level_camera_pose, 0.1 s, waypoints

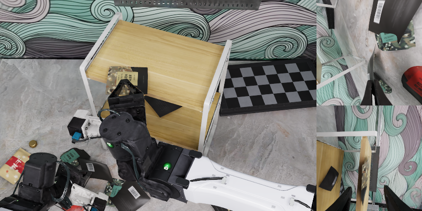R -64 574 449, -14 15 98, -4 -99 15, 55. L -184 848 397, 43 64 63, -36 76 -53, 3. Camera 924, 0 81 59, 100 0 0
R484643362486515598496401515055 L454712349543564563464576447003

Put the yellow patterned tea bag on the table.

R481644364484517597496401516055 L454712349543564564464577448000
